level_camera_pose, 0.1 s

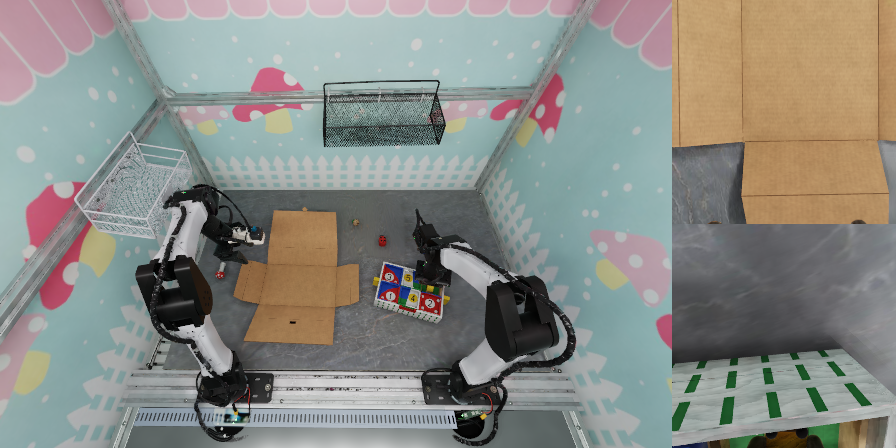R 299 834 379, 20 98 7, 94 -17 -30, 20. L -279 730 432, 42 91 -2, -6 1 -100, 56. Camera 881, -1 80 59, 100 1 0
R575708345520598507594483470020 L430682358542591498494501400056

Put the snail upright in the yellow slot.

R574708346513598518595493470014
